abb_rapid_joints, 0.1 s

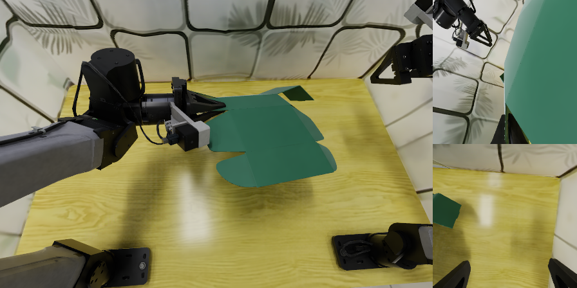R joints -4 83 85 -69 -3 -10, 329 -320 226, 38 5 -92, 11 -99 0, 91. L joints -21 85 38 31 61 76, 280 48 196, 12 -98 -16, -49 8 -87, 3. Camera 50 75 521, 42 -5 -91, -6 -100 3
T_ROB_R: MoveAbsJ [-4.4,83.5,85.1,-68.6,-3.5,-10.0], vmax, fine, tool0;
T_ROB_R: g_MoveTo 90.7;
T_ROB_L: MoveAbsJ [-21.1,85.4,37.6,31.2,61.1,76.4], vmax, fine, tool0;
T_ROB_L: g_MoveTo 3.2;

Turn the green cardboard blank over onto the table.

T_ROB_R: g_MoveTo 91.9;
T_ROB_L: MoveAbsJ [-21.2,82.5,41.3,22.0,62.0,56.8], vmax, fine, tool0;
T_ROB_L: g_MoveTo 0.0;
